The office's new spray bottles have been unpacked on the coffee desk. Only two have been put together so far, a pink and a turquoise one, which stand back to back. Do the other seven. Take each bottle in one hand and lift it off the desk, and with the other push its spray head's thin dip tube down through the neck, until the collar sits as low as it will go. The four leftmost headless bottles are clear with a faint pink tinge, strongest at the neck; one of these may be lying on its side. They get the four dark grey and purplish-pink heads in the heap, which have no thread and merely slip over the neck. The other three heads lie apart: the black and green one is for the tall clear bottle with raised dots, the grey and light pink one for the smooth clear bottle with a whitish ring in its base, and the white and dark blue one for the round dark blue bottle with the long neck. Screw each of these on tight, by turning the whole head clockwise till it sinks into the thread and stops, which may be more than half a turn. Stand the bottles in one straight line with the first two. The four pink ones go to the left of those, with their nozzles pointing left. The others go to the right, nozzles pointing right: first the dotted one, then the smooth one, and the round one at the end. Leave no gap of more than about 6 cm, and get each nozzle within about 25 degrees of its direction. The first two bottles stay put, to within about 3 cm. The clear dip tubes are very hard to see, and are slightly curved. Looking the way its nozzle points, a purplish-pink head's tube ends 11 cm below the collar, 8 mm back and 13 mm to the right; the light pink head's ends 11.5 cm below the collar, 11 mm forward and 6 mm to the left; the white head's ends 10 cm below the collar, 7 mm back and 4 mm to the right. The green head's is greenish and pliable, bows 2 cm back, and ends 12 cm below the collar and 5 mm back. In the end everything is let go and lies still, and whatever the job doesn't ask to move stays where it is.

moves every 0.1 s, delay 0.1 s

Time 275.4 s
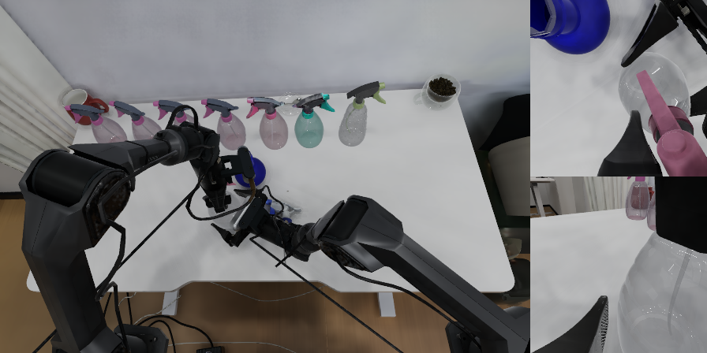C561 R457699335417525550551499586099 L458682335496600497524498403055

R507511504497503498500 L503459508504492497500
R507509504497502498500 L502464508504492497500
R505508502498502498500 L502468507504492497500
R504507501 L502471507504492497500
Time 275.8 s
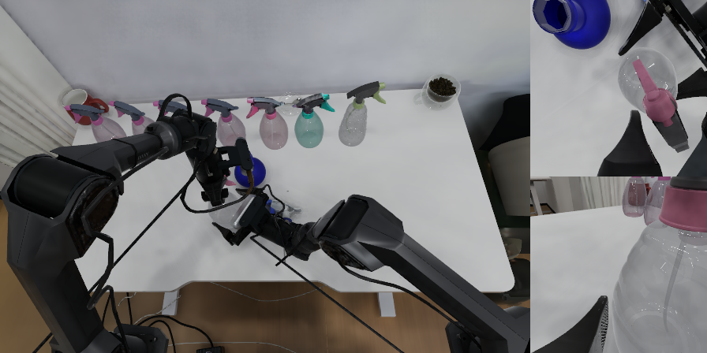C561 R458700336418527551553500585099 L458674335496600497524498403055

R502505499 L503474507504493497500
R501503499 L503475507504493497500
L503475507504493497500
L503475507504492496500
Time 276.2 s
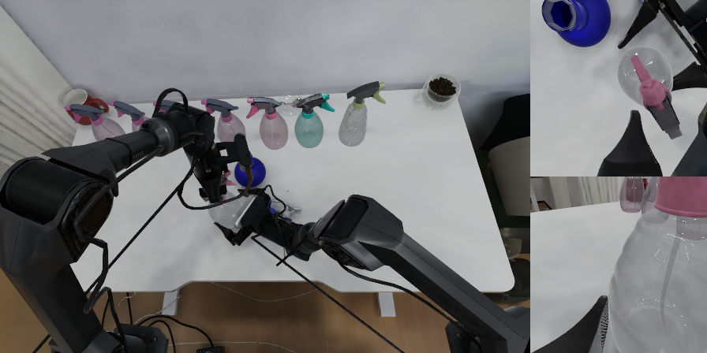C561 R458702336419528551554501584099 L458670335496600497524498403055

L503476507504492496500
L503479507504492497500
L503482506504492497500
L503484506504492496500
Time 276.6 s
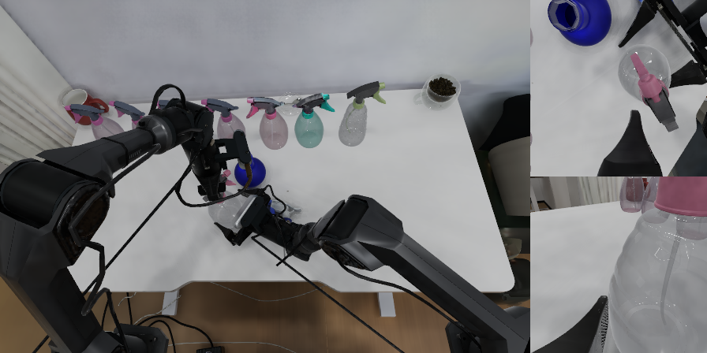C561 R458702336419529551554501584099 L458668336496600497524498403055

L503484507504492496500
L502484507504492496500
L502485507504492496500
L502487506503493497500
